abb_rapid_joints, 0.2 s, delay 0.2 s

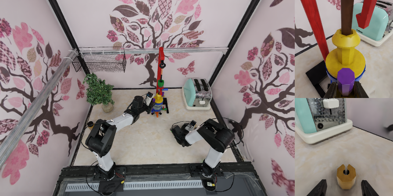R joints 38 103 25 14 72 63, 288 -284 48, 69 -68 -27, -70 -71 -1, 50. L joints -30 100 60 18 15 6, 424 12 186, 66 -66 -36, -71 -70 -2, 24. Camera -127 63 894, 65 -1 -76, -3 -100 -1
T_ROB_R: MoveAbsJ [38.5,103.2,25.0,13.6,72.3,63.5], vmax, fine, tool0;
T_ROB_R: g_MoveTo 49.7;
T_ROB_L: MoveAbsJ [-30.0,100.2,60.5,18.1,15.0,5.7], vmax, fine, tool0;
T_ROB_L: g_MoveTo 23.9;

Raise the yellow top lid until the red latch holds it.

T_ROB_R: g_MoveTo 51.0;
T_ROB_L: MoveAbsJ [-30.1,98.8,61.7,21.2,15.0,5.6], vmax, fine, tool0;
T_ROB_L: g_MoveTo 0.0;
